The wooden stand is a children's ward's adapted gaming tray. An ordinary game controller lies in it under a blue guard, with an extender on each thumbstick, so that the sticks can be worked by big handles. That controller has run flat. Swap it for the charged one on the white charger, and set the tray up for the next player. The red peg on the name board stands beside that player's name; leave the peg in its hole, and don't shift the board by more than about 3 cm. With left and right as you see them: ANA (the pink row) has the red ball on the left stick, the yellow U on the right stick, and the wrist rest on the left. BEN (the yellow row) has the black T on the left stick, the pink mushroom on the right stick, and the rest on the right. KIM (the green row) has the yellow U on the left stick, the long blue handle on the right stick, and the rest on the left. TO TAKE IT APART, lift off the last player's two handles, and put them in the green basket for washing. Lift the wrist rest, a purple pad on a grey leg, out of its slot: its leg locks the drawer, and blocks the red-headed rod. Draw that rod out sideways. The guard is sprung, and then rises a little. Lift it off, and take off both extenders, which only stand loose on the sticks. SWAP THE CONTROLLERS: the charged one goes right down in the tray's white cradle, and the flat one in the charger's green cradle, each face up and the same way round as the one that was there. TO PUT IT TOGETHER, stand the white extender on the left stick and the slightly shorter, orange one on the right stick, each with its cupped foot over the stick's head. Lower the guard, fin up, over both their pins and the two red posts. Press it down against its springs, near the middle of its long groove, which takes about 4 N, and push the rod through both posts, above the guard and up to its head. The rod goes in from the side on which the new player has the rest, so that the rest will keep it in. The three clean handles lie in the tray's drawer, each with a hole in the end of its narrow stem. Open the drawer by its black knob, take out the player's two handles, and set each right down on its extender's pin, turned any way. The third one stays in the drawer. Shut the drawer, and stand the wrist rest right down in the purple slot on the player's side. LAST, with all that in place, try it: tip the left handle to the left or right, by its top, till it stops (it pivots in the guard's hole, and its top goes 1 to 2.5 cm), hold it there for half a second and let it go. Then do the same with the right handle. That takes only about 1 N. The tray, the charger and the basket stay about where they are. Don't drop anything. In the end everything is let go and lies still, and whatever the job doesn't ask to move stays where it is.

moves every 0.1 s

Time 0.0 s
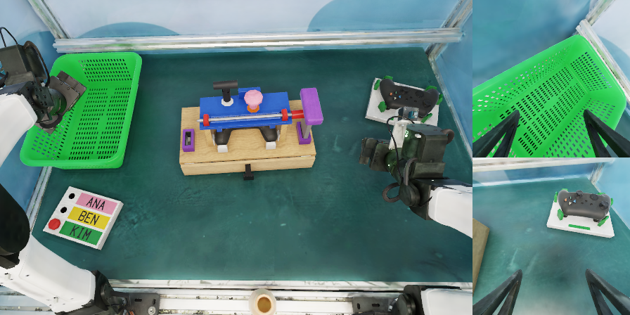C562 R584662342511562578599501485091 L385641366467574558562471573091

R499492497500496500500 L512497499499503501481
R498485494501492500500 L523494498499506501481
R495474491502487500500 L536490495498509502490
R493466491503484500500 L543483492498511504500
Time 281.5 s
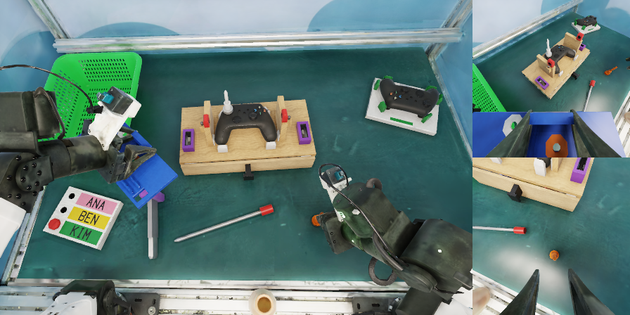C562 R541653295476583550592503539041 L451618322556564553569500427052

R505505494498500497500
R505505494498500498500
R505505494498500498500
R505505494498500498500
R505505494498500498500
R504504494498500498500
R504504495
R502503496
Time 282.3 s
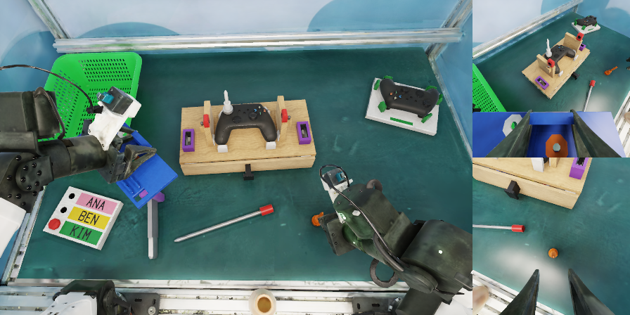C562 R542654294477584549592503538041 L451618322556564553569500427052

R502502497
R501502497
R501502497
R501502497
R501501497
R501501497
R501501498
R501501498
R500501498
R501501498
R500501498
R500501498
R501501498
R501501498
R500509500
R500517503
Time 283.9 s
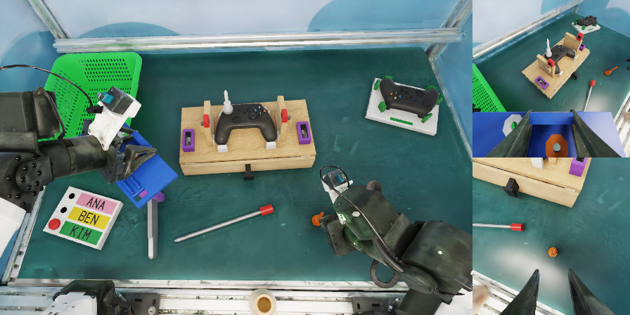C562 R543655293478585548593502538041 L451618322556564553569500427052

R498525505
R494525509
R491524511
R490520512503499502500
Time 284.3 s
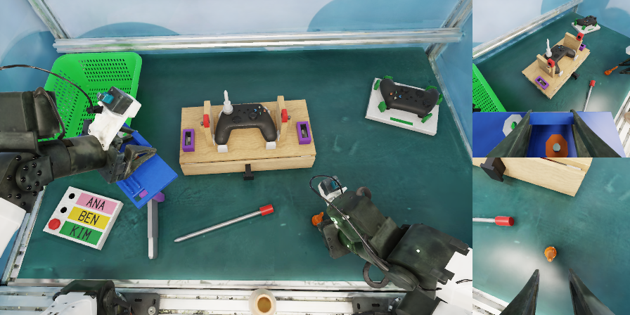C562 R544665294481587546593500537041 L451618322556564553569500427052

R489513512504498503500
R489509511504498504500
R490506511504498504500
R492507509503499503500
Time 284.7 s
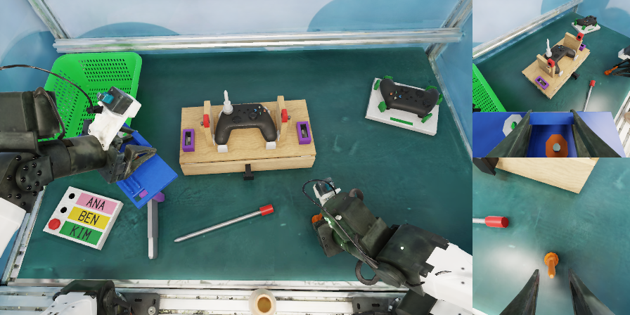C562 R542670296481586547593500537041 L451618322556564553569500427052

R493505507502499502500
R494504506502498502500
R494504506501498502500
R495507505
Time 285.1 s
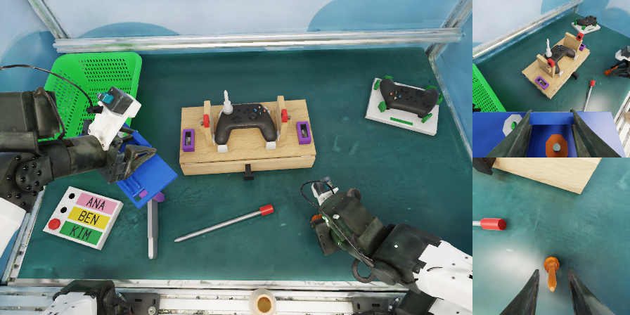C562 R542672297480585548593500537041 L451618322556564553569500427052

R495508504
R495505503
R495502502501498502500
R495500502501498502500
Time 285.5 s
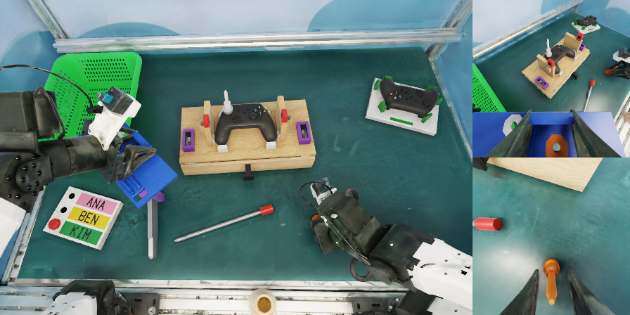C562 R542674297480585548593500537041 L451618322556564553569500427052

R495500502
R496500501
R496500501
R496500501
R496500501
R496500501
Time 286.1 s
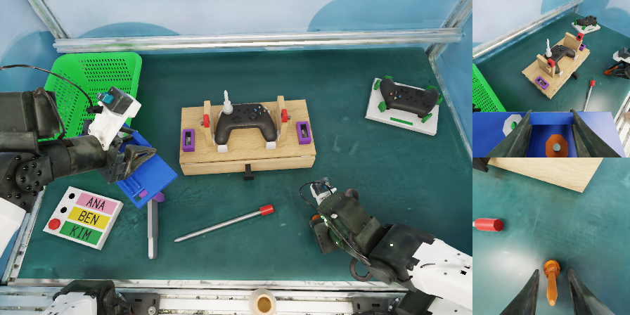C562 R542674298480585548593501537041 L451618322556564553569500427052

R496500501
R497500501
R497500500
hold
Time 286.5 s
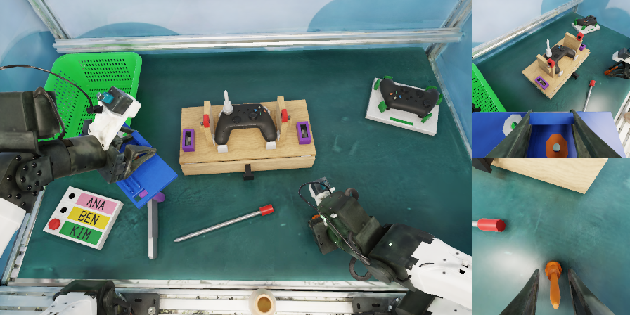C562 R541674298479585548592501539041 L451618322556564553569500427052

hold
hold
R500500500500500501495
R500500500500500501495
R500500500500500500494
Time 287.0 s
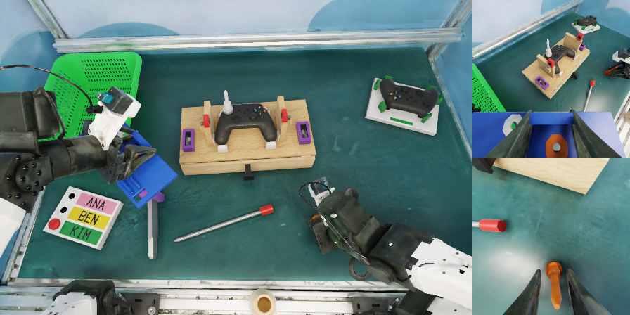C562 R541674298478585548592502539036 L451618322556564553569500427052

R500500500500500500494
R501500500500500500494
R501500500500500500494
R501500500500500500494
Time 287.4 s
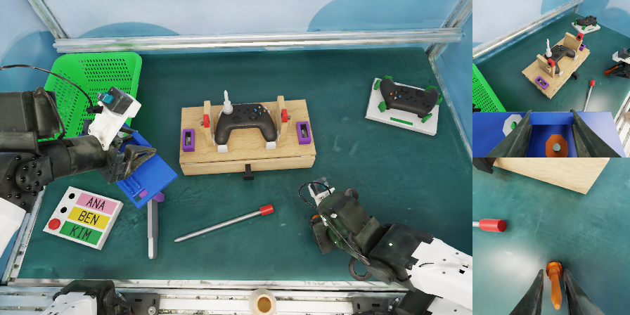C562 R540674298478585548592502539027 L451618322556564553569500427052

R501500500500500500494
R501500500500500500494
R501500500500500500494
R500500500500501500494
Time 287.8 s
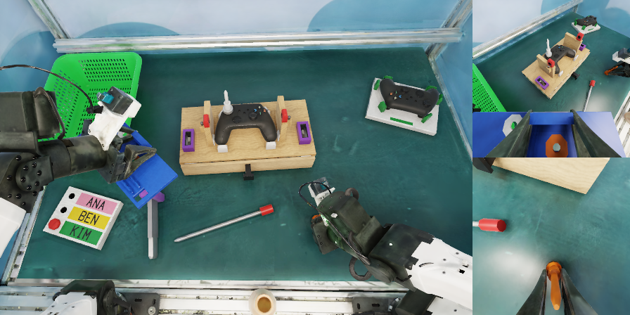C562 R541674298478585548592502539018 L451618322556564553569500427052

R500500500500501500494
R500500500500501500494
R500500500500500500495
R500500500500500500495
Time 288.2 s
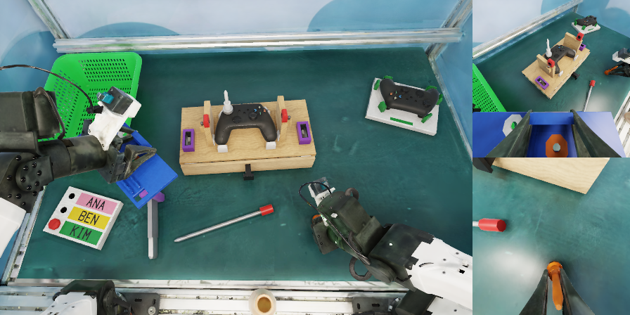C562 R541674298478585548592502539016 L451618322556564553569500427052

R500500500500500500495
R499488500500500500507
R498477499
R487463502
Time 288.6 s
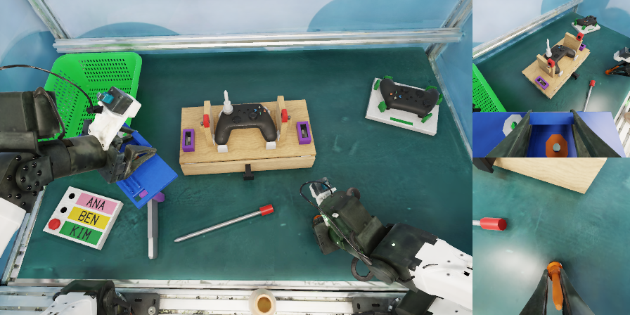C562 R541671298478585548592502539015 L451618322556564553569500427052

R475453506501502501500
R465451513500503500500
R463455517499506498500
R471465524498507496500
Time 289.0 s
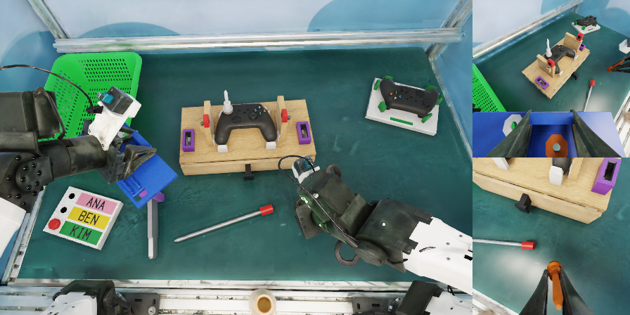C562 R528656304476584549592504539015 L451618322556564553569500427052

R478471528499507497500
R485476530499507497500
R492483521499505497500
R492482524500505497500
